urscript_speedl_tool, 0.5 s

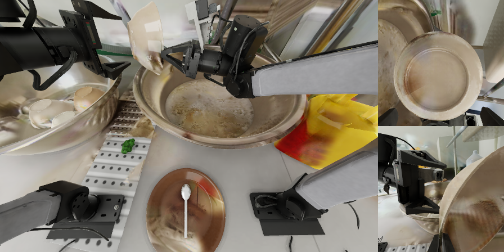R -60 137 342, -98 -13 11, 10 11 99, 4. L -174 115 348, 57 21 80, 12 -98 17, 92. Camera 462, 0 80 60, 100 -1 0

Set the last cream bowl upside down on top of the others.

speedl(in_tool([0.001, -0.002, 0.000, 0.02, 0.01, -0.01]), a=5) # right
rq_move(255) # right
speedl(in_tool([0.004, -0.007, 0.040, 0.01, -0.02, 0.00]), a=5) # left
rq_move(0) # left
